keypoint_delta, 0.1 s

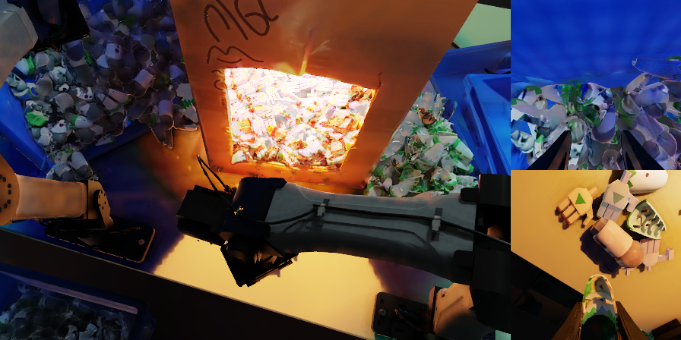R 8 640 129, 4 100 -2, 89 -3 46, 30. L -368 512 535, -37 71 60, 88 6 47, 47. Camera 717, 0 90 43, 100 0 0

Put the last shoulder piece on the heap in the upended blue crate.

R500491501497499505488501500 L501500502505500502496499498
